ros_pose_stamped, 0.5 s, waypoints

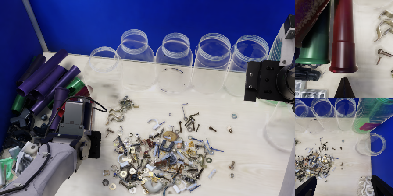R 280 -210 318, 49 -1 -87, 0 -100 1, 92. L 238 203 29, 44 15 -88, 13 -99 -10, 0. Camera -86 -17 811, 53 8 -85, 14 -99 0
right_pose: {position: {x: 0.2796, y: -0.2098, z: 0.3176}, orientation: {x: 0.968, y: 0.004, z: 0.251, w: 0.006}}
right_gripper: {position: 0.0915}
left_pose: {position: {x: 0.2380, y: 0.2035, z: 0.0286}, orientation: {x: -0.969, y: -0.052, z: -0.233, w: 0.066}}
left_gripper: {position: 0.0000}

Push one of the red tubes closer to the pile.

right_pose: {position: {x: 0.2795, y: -0.2096, z: 0.3179}, orientation: {x: 0.968, y: 0.004, z: 0.251, w: 0.006}}
right_gripper: {position: 0.0920}
left_pose: {position: {x: 0.2617, y: 0.2058, z: 0.0279}, orientation: {x: -0.969, y: -0.052, z: -0.233, w: 0.065}}
